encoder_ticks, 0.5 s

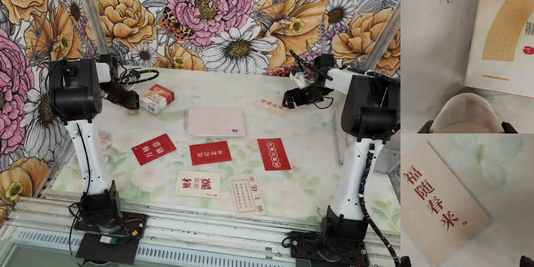R joints 0 126 97 -32 -14 -22, 536 -271 61, 48 23 -85, 42 -91 -1, 95. L joints 15 117 82 -33 14 31, 464 379 40, 41 -14 -90, -33 -94 -1, 51. Camera -246 20 723, 65 7 -76, 11 -99 0
2048,3477,3155,1679,1885,1801,95,2214,3385,2983,1676,2204,2401,51

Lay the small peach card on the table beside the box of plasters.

2001,3646,3405,1490,1620,1407,95,2207,3387,2968,1678,2205,2393,42
